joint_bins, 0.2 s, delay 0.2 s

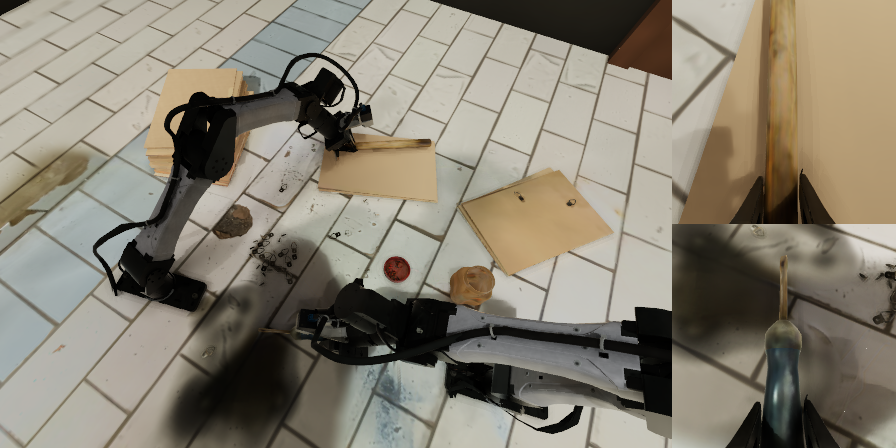R joints 86 82 42 -12 -10 -11, -8 -21 76, -14 62 -78, 98 20 -1, 28. L joints -25 145 122 -35 27 36, 516 55 35, 24 -60 -76, -93 -36 -1, 23. Camera -95 -56 721, 45 11 -88, 27 -96 2

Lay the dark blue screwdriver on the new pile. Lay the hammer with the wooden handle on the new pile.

90 147 146 117 107 98 59 128 129 129 127 128 128 48
